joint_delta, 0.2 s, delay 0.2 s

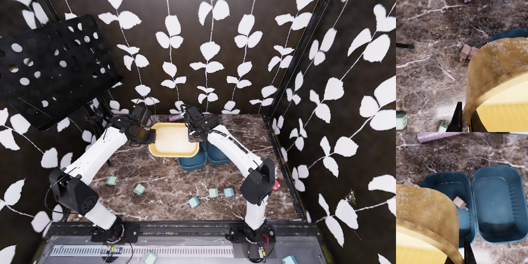R joints 39 106 108 -63 17 29, 381 -64 229, 54 6 -84, 8 -100 -1, 8. L joints -22 92 93 -63 -6 -18, 369 173 216, 45 -7 -89, -6 -100 5, 8. Camera -125 -61 875, 64 0 -77, 0 -100 0

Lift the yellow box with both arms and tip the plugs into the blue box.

R560529568330466680492 L542515543357580617492
